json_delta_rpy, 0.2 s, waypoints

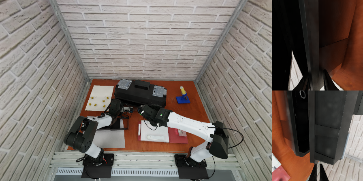R 287 -76 209, 80 -18 -58, 57 -11 82, 4. L 391 176 95, 82 -19 -54, -52 14 -84, 24. Camera -118 60 895, 63 0 -78, 1 -100 1

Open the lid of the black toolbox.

{"right": {"position": {"x": 8.3, "y": 4.0, "z": -14.4}, "rotation": {"roll": -1.6, "pitch": -6.6, "yaw": -1.7}, "grip": 0.03}, "left": {"position": {"x": 2.9, "y": -2.0, "z": 2.7}, "rotation": {"roll": -0.6, "pitch": -1.0, "yaw": -0.3}, "grip": 0.00}}
